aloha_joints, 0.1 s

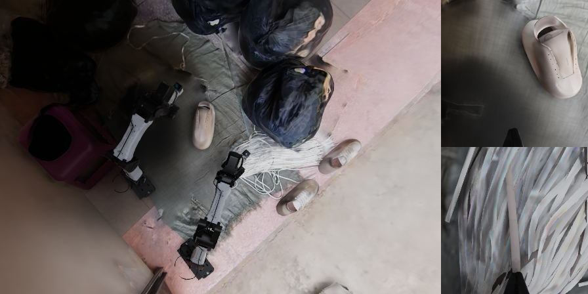R joints 32 126 96 -38 10 21, 445 -2 57, 41 6 -91, 15 -99 1, 2. L joints 19 105 124 -93 1 1, 350 364 285, 27 8 -96, 29 -96 0, 0. Camera 329 -10 1489, 7 9 -99, 79 -61 0
[0.323, 1.827, 2.157, -1.617, 0.015, 0.022, 0.00, 0.561, 2.195, 1.674, -0.661, 0.170, 0.373, 0.02]

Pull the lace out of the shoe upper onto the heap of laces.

[0.323, 1.827, 2.157, -1.617, 0.015, 0.022, 0.00, 0.561, 2.195, 1.674, -0.661, 0.172, 0.373, 0.40]
